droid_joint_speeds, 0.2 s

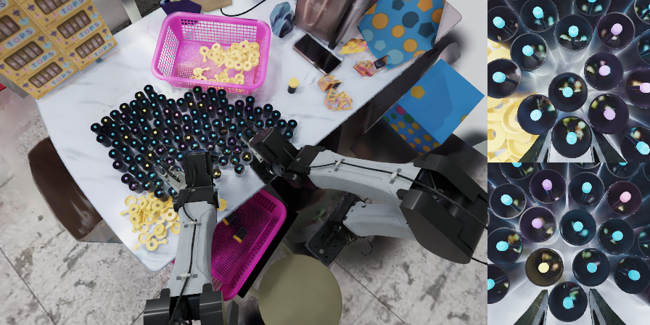R joints 6 78 30 -14 5 7, 287 -214 30, 48 -4 -88, -5 -100 2, 42. L joints -40 118 77 -29 -21 -45, 378 -10 28, 47 8 -88, 14 -99 -1, 39. Camera 156 -1 762, 21 -23 -95, -73 -69 1

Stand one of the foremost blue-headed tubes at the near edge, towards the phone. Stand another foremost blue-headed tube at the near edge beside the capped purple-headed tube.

[0.00, 0.01, 0.00, 0.01, 0.00, 0.00, 0.54, 0.01, 0.00, 0.00, 0.03, 0.00, -0.01, 0.59]
